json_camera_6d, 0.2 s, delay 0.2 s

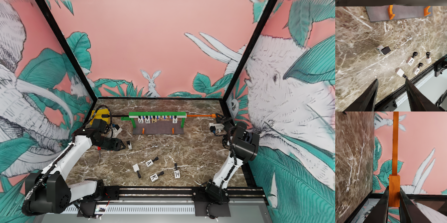R 336 27 933, -47 -69 56, 2 -64 -77, 18. L -281 212 809, 46 42 78, 88 -8 -47, 57. Camera 897, 1 -63 -78
{"right": {"position": [0.336, 0.027, 0.933], "rotation": [-0.884, 0.350, -0.311, 0.018, -0.639, -0.769], "gripper": 0.018}, "left": {"position": [-0.281, 0.212, 0.809], "rotation": [0.140, -0.902, 0.409, 0.879, -0.077, -0.471], "gripper": 0.057}}

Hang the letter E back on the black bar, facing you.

{"right": {"position": [0.336, 0.027, 0.933], "rotation": [-0.884, 0.349, -0.310, 0.018, -0.638, -0.770], "gripper": 0.014}, "left": {"position": [-0.285, 0.216, 0.816], "rotation": [0.310, -0.950, 0.040, 0.706, 0.202, -0.679], "gripper": 0.055}}
